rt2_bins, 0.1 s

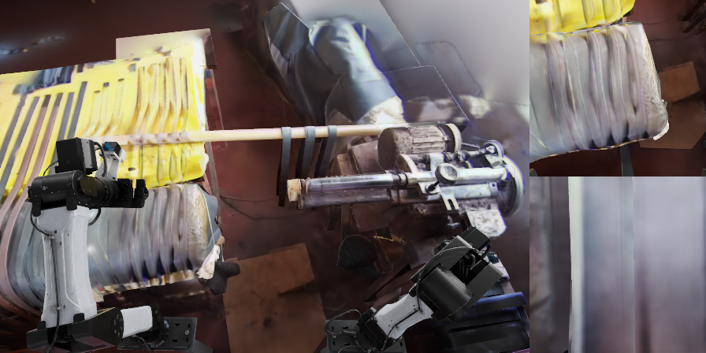R 197 -587 -2, 13 -43 -89, -99 -8 -10, 52. L 277 332 314, 48 -1 -88, -1 -100 0, 95. Camera -104 -37 974, 55 3 -83, 2 -100 -2

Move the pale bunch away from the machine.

0 127 127 133 127 127 129 225 128 128 128 128 128 128 0
